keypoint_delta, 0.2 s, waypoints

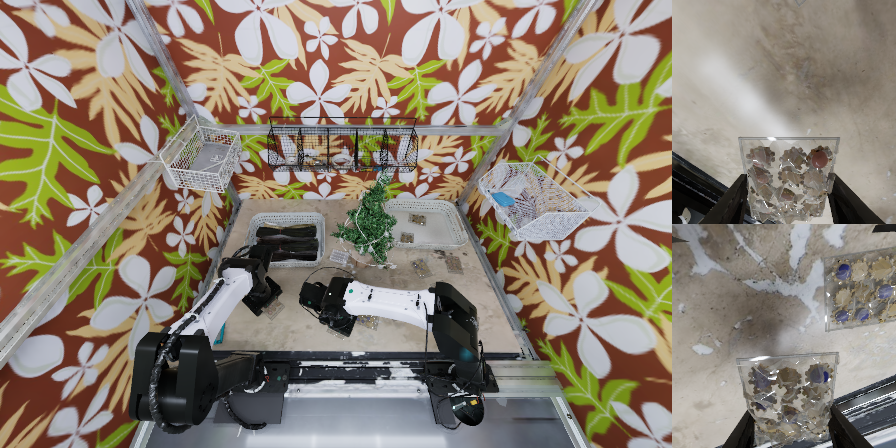R 10 741 184, 3 100 -1, 90 -3 -43, 52. L -224 727 246, 1 100 -1, 64 0 77, 53. Camera 800, 0 78 63, 100 0 0

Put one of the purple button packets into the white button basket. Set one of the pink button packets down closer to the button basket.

R504488499510499492479503510 L501498495487500488509500515
